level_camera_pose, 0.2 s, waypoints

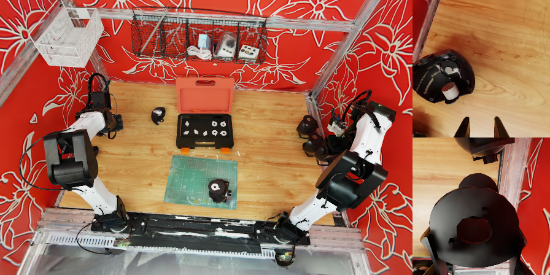R 491 712 381, 3 100 -1, 100 -3 -2, 59. L -395 805 564, -21 87 44, 96 10 25, 23. Camera 897, 2 84 54, 100 -2 0
R623678345503600499600497498059 L401701391479587544596510525023

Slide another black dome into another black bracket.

R623678345503600499600497498048 L400699393476585546595512528023
